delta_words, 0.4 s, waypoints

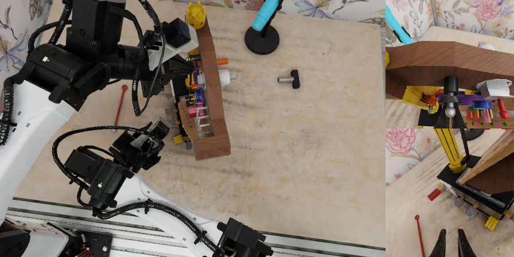R -106 640 167, 32 51 80, 74 40 -55, 15. L -12 466 241, 84 51 17, 19 1 -98, 3. Camera 764, -1 97 25, 100 1 0

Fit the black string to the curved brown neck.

R right 0 tipaway 0 L down 1 near 2 tipaway 1 open 10
